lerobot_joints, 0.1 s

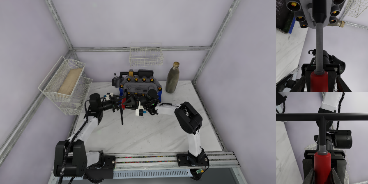R joints 40 119 75 60 -69 -61, 277 135 272, -34 94 10, 26 -1 97, 24. L joints -1 73 41 15 61 -89, 326 146 261, 44 -89 -14, 26 -3 97, 47. Camera -118 58 881, 64 -1 -77, -2 -100 0
{"right_j1.pos": 40.3, "right_j2.pos": 118.8, "right_j3.pos": 74.6, "right_j4.pos": 60.3, "right_j5.pos": -69.5, "right_j6.pos": -60.6, "right_grip.pos": 26, "left_j1.pos": -1.3, "left_j2.pos": 72.8, "left_j3.pos": 41.4, "left_j4.pos": 15.4, "left_j5.pos": 60.7, "left_j6.pos": -89.4, "left_grip.pos": 51}

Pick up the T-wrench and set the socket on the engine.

{"right_j1.pos": 40.3, "right_j2.pos": 118.8, "right_j3.pos": 74.6, "right_j4.pos": 60.3, "right_j5.pos": -69.5, "right_j6.pos": -60.6, "right_grip.pos": 0, "left_j1.pos": -1.5, "left_j2.pos": 73.4, "left_j3.pos": 40.9, "left_j4.pos": 16.5, "left_j5.pos": 60.5, "left_j6.pos": -89.6, "left_grip.pos": 4}
